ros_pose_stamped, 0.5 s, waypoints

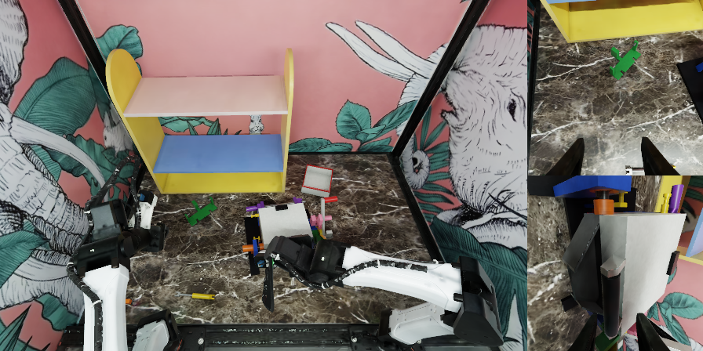R 212 -49 170, 67 8 -74, 73 11 67, 34. L 238 335 221, 64 -7 -77, -11 -99 0, 50. Camera -112 36 878, 64 0 -77, -1 -100 0
right_pose: {position: {x: 0.2119, y: -0.0486, z: 0.1702}, orientation: {x: 0.612, y: 0.704, z: 0.268, w: 0.243}}
right_gripper: {position: 0.0336}
left_pose: {position: {x: 0.2378, y: 0.3350, z: 0.2210}, orientation: {x: 0.939, y: -0.052, z: 0.340, w: 0.019}}
left_gripper: {position: 0.0501}

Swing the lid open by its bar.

right_pose: {position: {x: 0.2191, y: -0.0411, z: 0.1558}, orientation: {x: 0.609, y: 0.705, z: 0.272, w: 0.239}}
right_gripper: {position: 0.0347}
left_pose: {position: {x: 0.2376, y: 0.3349, z: 0.2208}, orientation: {x: 0.939, y: -0.052, z: 0.340, w: 0.019}}
left_gripper: {position: 0.0498}
